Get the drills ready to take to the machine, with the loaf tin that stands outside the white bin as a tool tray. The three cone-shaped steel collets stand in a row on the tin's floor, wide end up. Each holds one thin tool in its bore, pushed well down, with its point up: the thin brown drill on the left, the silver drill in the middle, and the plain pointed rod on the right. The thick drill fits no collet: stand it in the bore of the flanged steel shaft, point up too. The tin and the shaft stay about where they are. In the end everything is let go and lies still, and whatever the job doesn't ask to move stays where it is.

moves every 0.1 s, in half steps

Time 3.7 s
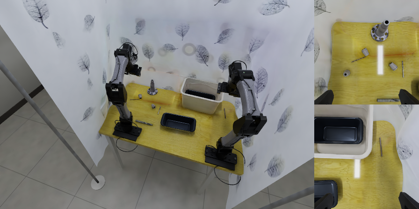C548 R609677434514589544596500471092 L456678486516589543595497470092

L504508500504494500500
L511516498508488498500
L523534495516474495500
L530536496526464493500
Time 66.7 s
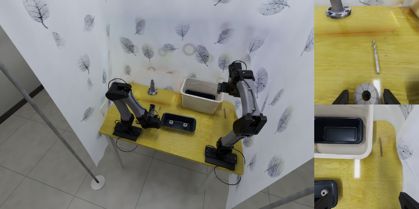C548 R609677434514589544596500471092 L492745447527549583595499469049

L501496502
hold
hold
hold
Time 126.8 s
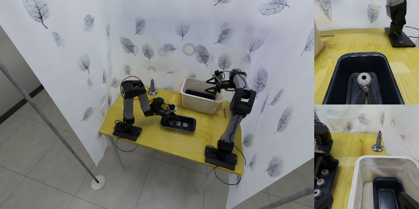C548 R585687466410533529530498595092 L538730423592526471469501405005

L495510503
L495508503
L495502503
L498500504
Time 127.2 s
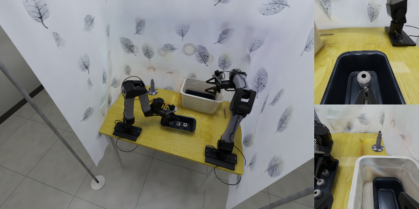C548 R585687466410533529530498595092 L538731423592526471469500405005

L498500504
L498500504
hold
hold
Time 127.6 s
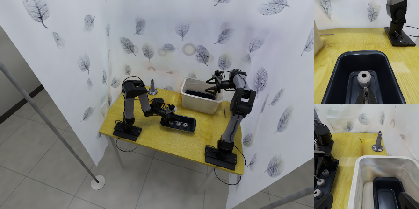C548 R585687466410533529530498595092 L538731424592526470469500405005

hold
hold
L500502500501500502521
L500502500501500502521
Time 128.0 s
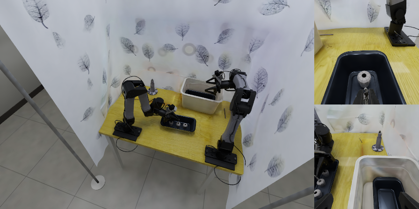C548 R585687466410533529530498595092 L538731424592526470469500405016

L500502500501500502515
hold
hold
hold
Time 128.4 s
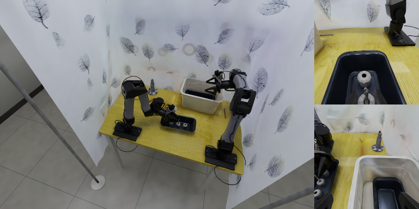C548 R585687466410533529530498595092 L538731424592526470469501405024

hold
hold
hold
hold
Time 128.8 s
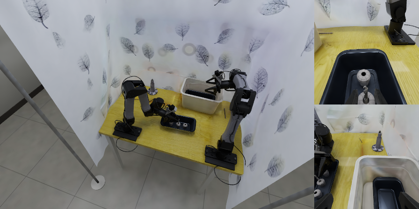C548 R585687466410533529530498595092 L538732424591527470469500405024

L501494502
L501494502
L503494501
L503492501
L503492501
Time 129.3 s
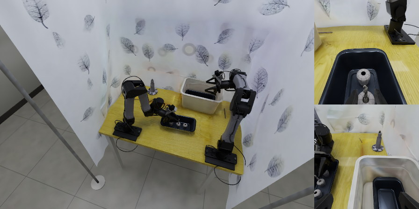C548 R585687466410533529530498595092 L538732424591528470469499405024

L503494501
L503496501
hold
hold
R500494500497504499500 L497496502
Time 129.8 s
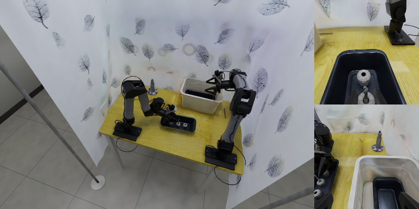C548 R585687466410533529530498595092 L538732424591527470469500405024

R501490502497510499500 L490492504
R503486501499520498500 L482488504498500501500
R504482500500528496500 L473492505499500506500
R507478493500536496500 L462502500496502512500
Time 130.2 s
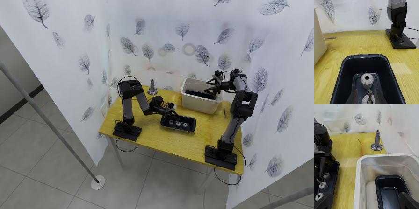C548 R585686463413534535538502592092 L537727425593525472470503405024

R512476493499544494500 L455514492493504519500
R519488474499548494494 L452524487491502527507
R528496462500552493494 L451528485491500531507
R527498479501540494500 L461532486491500527500
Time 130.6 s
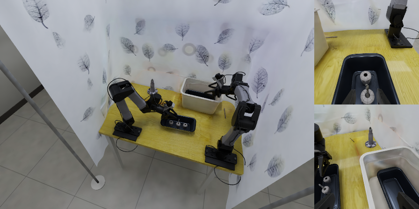C548 R584684454422537550555504583087 L533723425592528472470501405030

R538510481501538494489 L464532484492500529522
R546524479500538496489 L470532481490500530522
R550542462495538496494 L472518482493500528512
R547536455499538494488 L485488483499500514509
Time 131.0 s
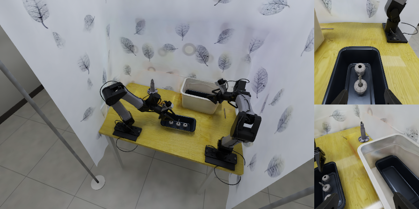C548 R589689446431539560568507573074 L529724423589536471470496405054

R545532456502536492488 L496464486504502502508
R543540452500536493494 L502450485506502494500
R549544453499538491489 L505466492504500495500
R556544454499542491489 L502488496
